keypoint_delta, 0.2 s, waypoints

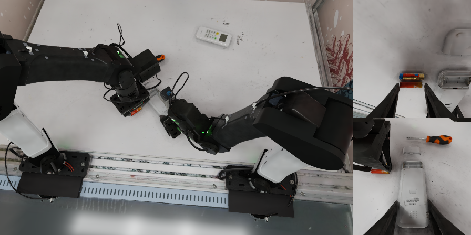R -25 687 306, -48 64 59, 78 0 63, 56. L -137 678 320, 0 100 2, 78 -2 62, 47. Camera 700, 0 92 39, 100 0 0

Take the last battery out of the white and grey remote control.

R501502499512502506487502487 L501499500501499500500500501
